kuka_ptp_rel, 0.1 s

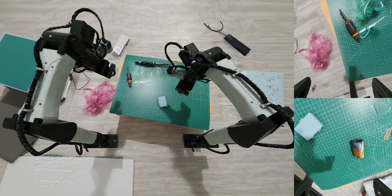R joints 26 97 94 -82 4 -34, 296 -179 469, 10 -2 -99, 85 -51 10, 94. L joints -11 97 107 -82 4 14, 349 232 535, 28 -12 -95, -43 -90 -1, 94. Camera 39 23 998, 32 0 -95, 0 -100 0

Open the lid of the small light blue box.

R: PTP_REL {A1 1.55, A2 0.95, A3 0.16, A4 -0.11, A5 0.51, A6 -0.88}
L: PTP_REL {A1 2.21, A2 -1.42, A3 -0.40, A4 -0.28, A5 0.30, A6 -0.08}
L: GRIP(94.0)
